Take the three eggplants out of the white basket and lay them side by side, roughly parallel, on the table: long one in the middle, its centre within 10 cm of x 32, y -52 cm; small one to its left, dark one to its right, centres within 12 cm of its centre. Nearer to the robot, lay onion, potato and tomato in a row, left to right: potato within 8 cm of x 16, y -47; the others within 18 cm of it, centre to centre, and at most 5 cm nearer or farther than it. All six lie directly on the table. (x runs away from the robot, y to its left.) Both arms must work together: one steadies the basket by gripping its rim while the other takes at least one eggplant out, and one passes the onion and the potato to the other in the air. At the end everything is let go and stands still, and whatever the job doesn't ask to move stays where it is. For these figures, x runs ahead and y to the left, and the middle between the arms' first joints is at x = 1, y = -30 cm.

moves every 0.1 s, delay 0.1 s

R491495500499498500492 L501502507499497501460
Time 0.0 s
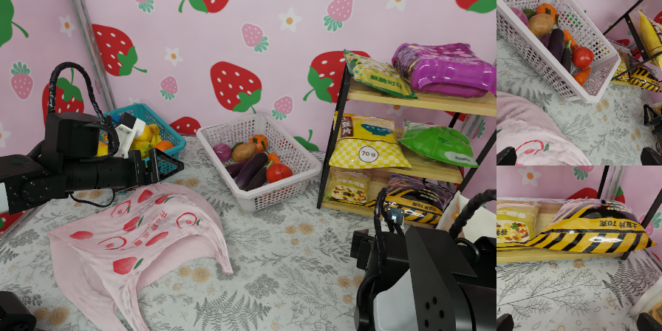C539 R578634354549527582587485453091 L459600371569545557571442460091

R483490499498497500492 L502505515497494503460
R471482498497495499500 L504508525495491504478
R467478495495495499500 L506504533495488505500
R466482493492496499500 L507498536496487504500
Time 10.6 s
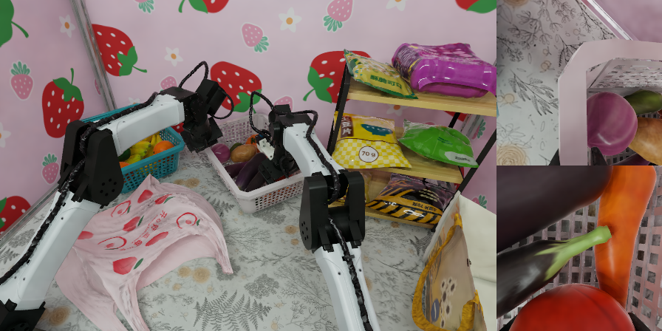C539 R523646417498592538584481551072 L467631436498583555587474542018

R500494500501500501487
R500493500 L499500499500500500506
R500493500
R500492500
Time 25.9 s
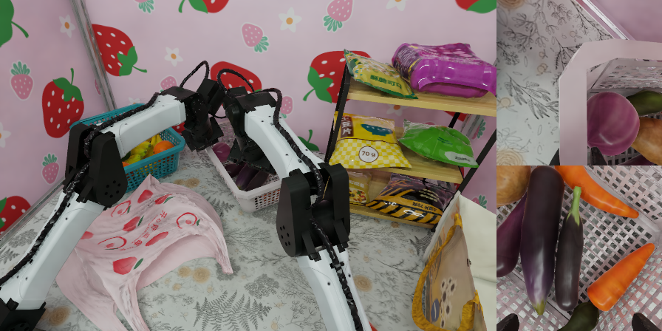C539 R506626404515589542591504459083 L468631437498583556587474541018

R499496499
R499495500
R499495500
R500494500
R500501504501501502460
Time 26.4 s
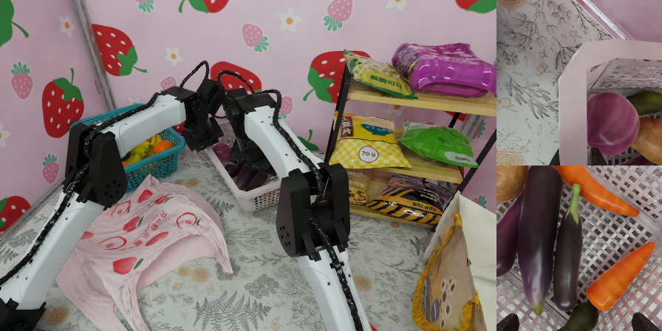C539 R506627404515590542591504459083 L468631437498583556587474541018

R501507507501501503460
R501520514501502504476
R502532518500502505500
R503536518499502505500
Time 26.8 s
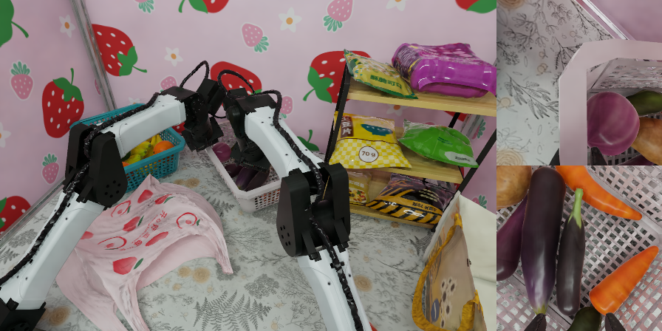C539 R506627406514589544591506459043 L468631437498583556587474541018

R502545517497502504500
R500548514496501503500
R498543513497500502500
R497533512
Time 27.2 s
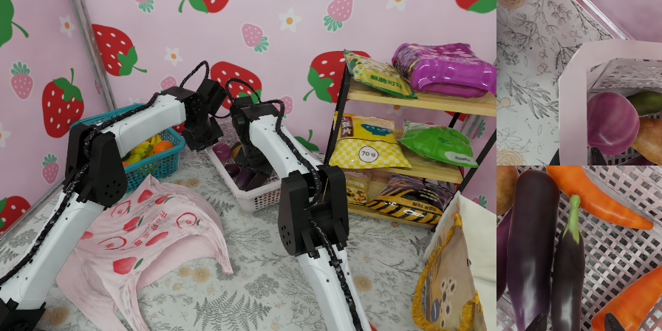C539 R508636410513589543590507457042 L468631437498583556587474541018

R498525512
R498520510
R499521508
R500522507
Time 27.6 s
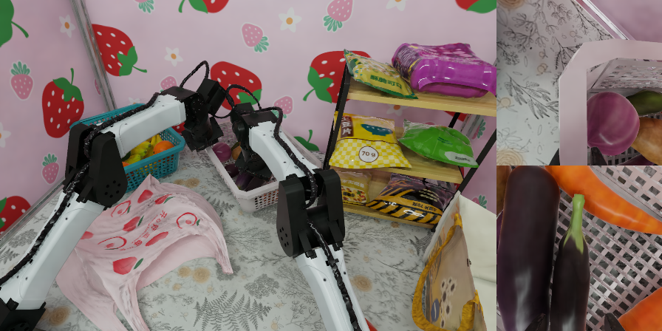C539 R508640412513589543590508457042 L468631437498583556587474541018

R500524507498499502500
R500525506498499502500
R499524506498499502500
R499522505498499501500
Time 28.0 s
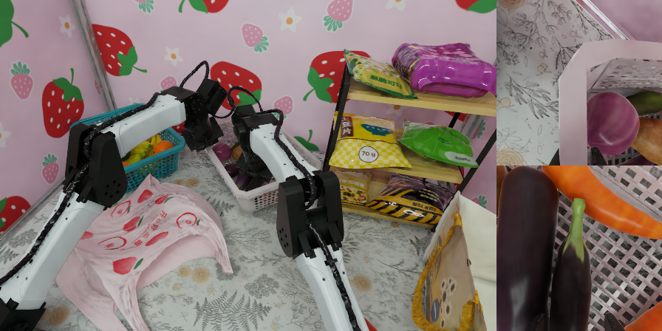C539 R508642414513589544589509456042 L468631437498583556587474541018

R498522503497499501500
R498521501497499501500
R499518499496499501500
R500518498496499501500
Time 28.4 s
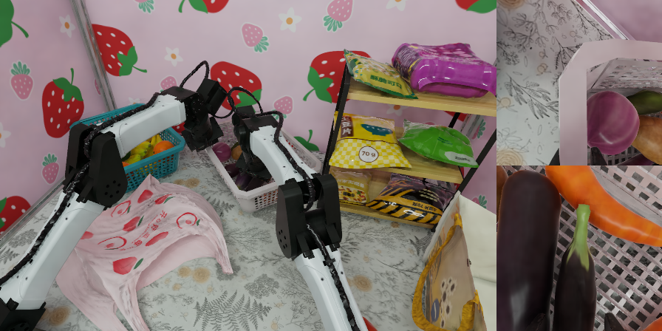C539 R508643415512588545589510456042 L468631437498583555587474541018

R499518498496498501500
R500517497496499500500
R499516497496498500500
R498514497497499500500
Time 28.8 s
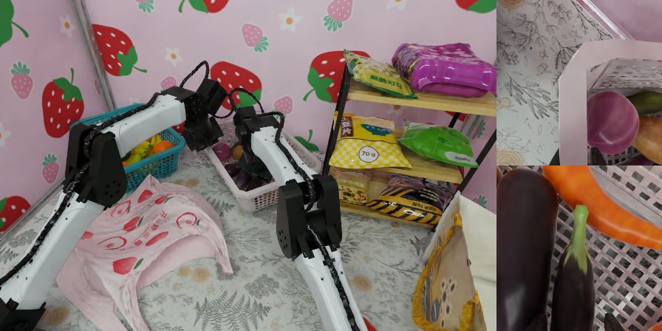C539 R509645415512589544589510456042 L468631437498583555587474541018

R497506498
R498497500
R499494501
R500494501
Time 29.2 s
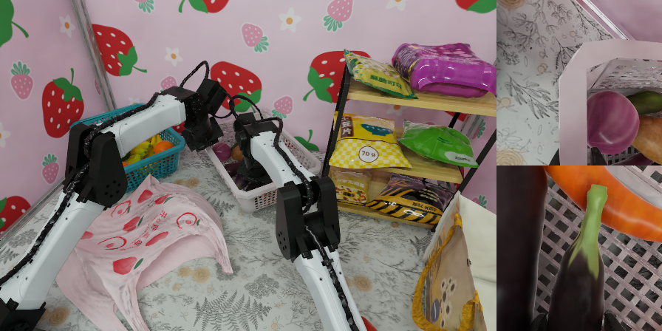C539 R509649415512590541590508456042 L468631437498583555587474541018

R500494501
R500495501
R500495501
R500495501
R500494500
R500494500
R501494500
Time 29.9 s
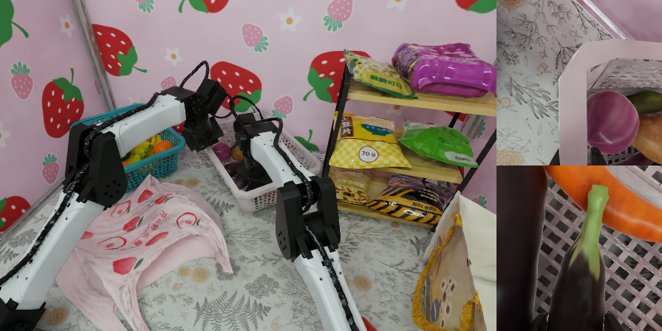C539 R508649415512590541590509456042 L468631437498583555587474541018

R501494500
R501494500
R500494500500500500479
R500495500500500500479
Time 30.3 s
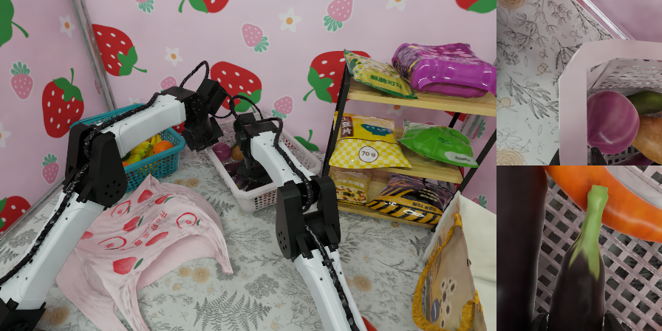C539 R508649415511590542590509456039 L468631437498583555587475541018

R500496500500500500487
R501506499499500499489
R501509498498500499490
R501507499499500499490
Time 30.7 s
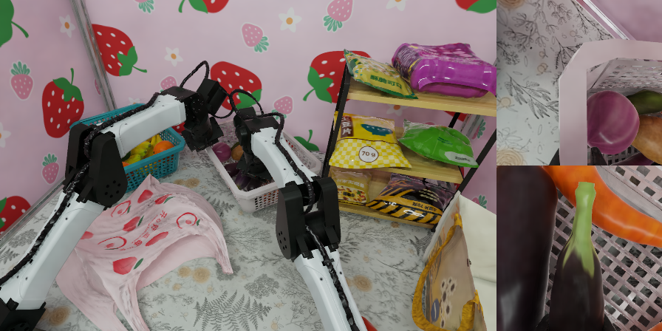C539 R508645415511590543590510457032 L468631437498583555588475541018

R500503500
R500502500
hold
R501498501
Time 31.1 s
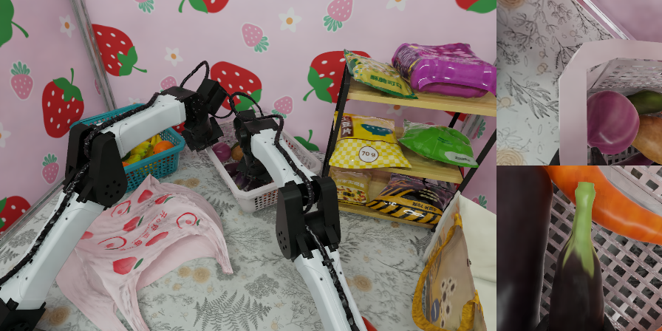C539 R508646415511590542590509456032 L468631437498583555588475541018

R501489501502500501490
R501479501504500501490
R501459501508500502490
R500438501512500503490
R505424498515500505490
R509419497518500505490
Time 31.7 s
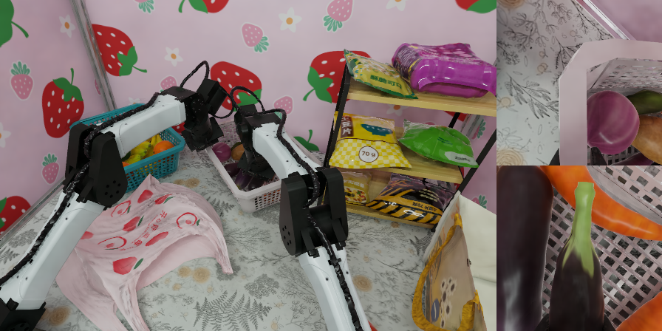C539 R509639412511589544590511457032 L468631437498583555588475541018

R511434495516500505490
R512450498514500504490
R508473504510500503490
R503489507506499502490
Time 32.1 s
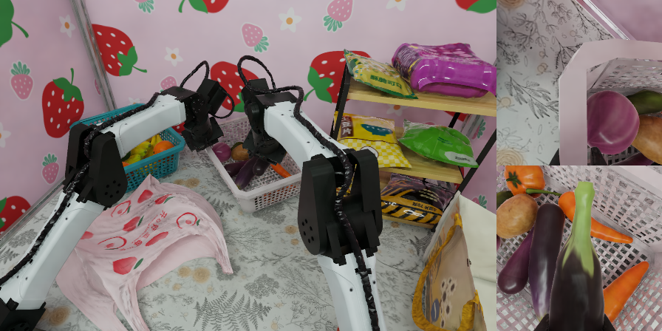C539 R513620408508584554589519458032 L468631437498583555588475541018

R499495509505499502490
R498495508504499502490
R498496507504499502490
R498495507504499502490
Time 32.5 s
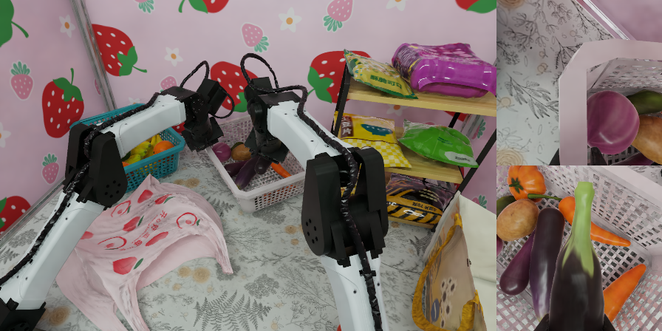C539 R513619408507583556589520459032 L468631437498583555588475541018

R499495506503500501490
R500494504
R501495503
R500495502
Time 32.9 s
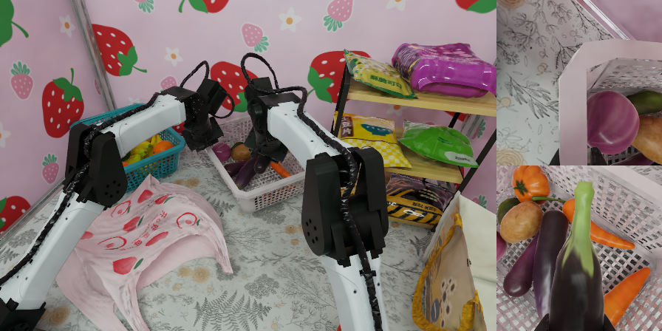C539 R513619409506582557589521460032 L468631437498583555588475541018

R500495502
R500496501
R500496501
R500496501
R500497501
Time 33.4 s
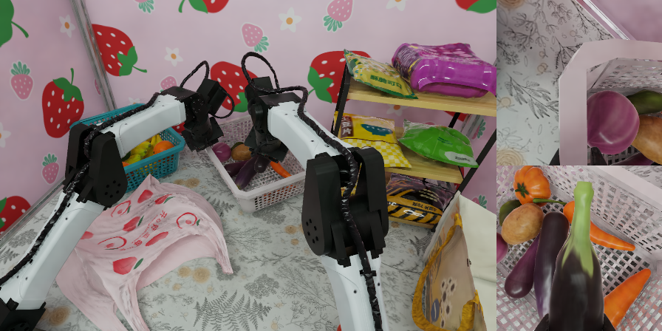C539 R513619410506582557589522460032 L468631437498583555588475541018

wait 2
R500502499
R500502499
R501502499
R501501499
R501502499
R500501499
R500502499
R501501499
R499494491
R498487483501500500490
R496470466
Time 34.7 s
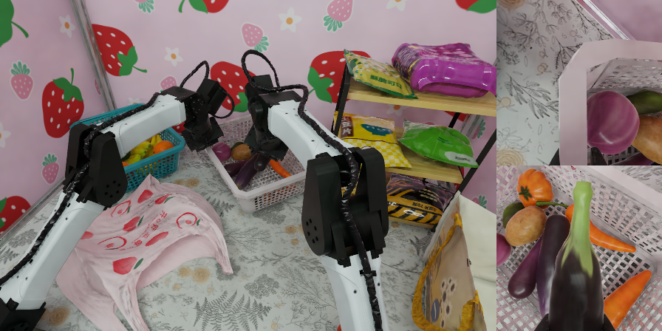C539 R513617410506581558589522460032 L468631437498583555588475541018

R495455454
R494444447504500500490
R495447440
R504467443
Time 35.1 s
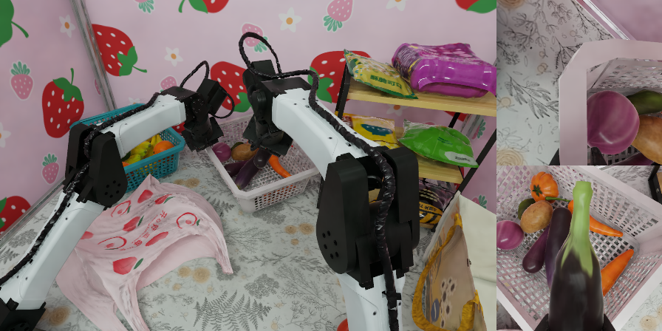C539 R512602397505579561589524462032 L468631437498583555588475541018

R511484449497502498490
R514496454495502498490
R510503466495502498490
R513506467496501498490
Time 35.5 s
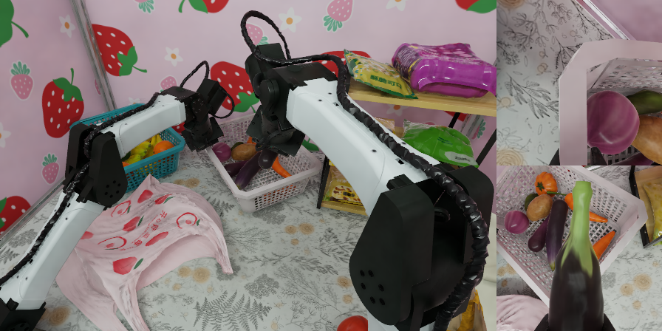C539 R515592381505578562589525462032 L468631437498583555588475541018

R517508466496501498490
R522510460496500498490
R517506470
R520511474
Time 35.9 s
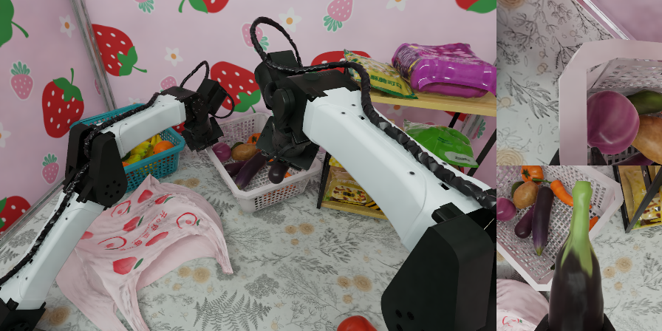C539 R519592370506580560589523461032 L468631437498583555588475541018

R523519476497499498490
R527528473495498498490
R519521481497497499490
R517521485498497500490
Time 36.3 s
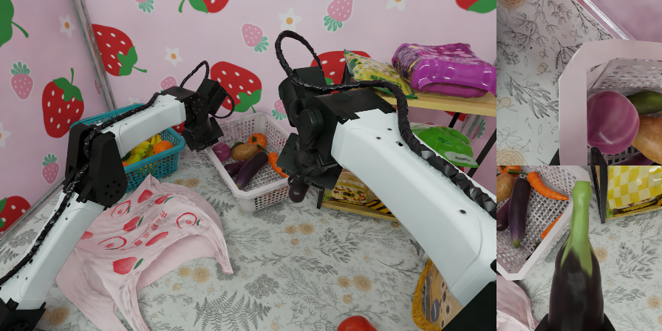C539 R529595360509581557589520458031 L468631437498583555588475541018

R518525487499496501490
R523533485497496500490
R517527489497496500490
R514526492498495500490
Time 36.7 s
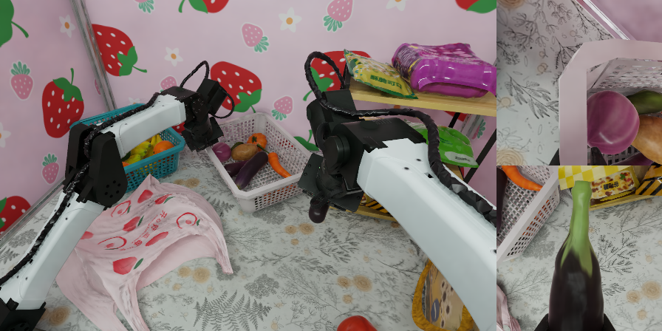C539 R538602354510583555589518457031 L468631437498583555588475541018

R515529493498495501490
R522537489497496500490
R516530493498496501490
R514530496498495500490
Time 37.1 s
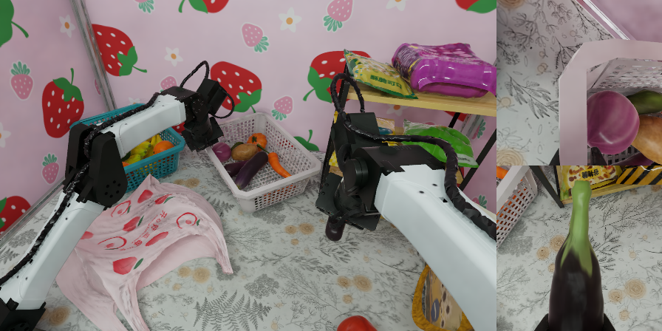C539 R545610349511585552589516456031 L468631437498583555588475541018

R514532497498494501490
R519539495497495500490
R514533495497495500490
R512533498498494500490
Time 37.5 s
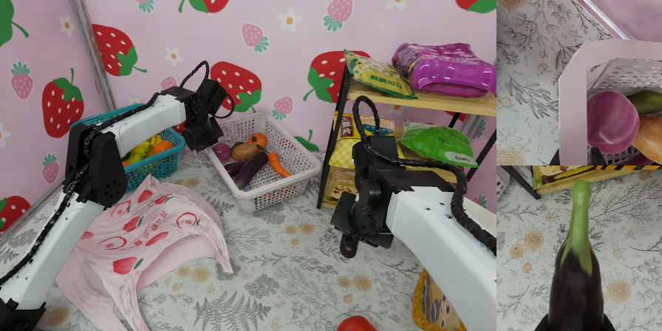C539 R553619346511586549589513456031 L468631437498583555588475541018

R512534500498494501490
R516543497496495500490
R511538498496495501490
R507541499496494501490
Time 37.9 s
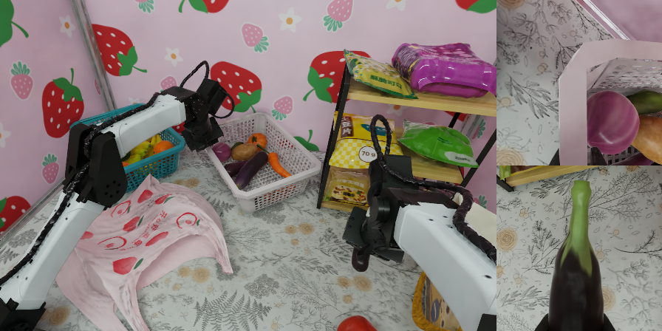C539 R559628345512588547589511456031 L468631437498583555588475541018

R504539501496494501490
R504541500496495501490
R502538500496496501490
R501532500497497501490
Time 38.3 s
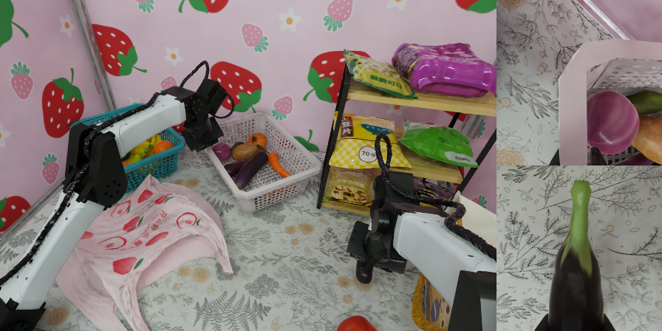C539 R562637344512589543590508458031 L468631437498583555588475541018

R499524500498497501490
R498522499499497502490
R497522498498498502490
R496524496498498502490
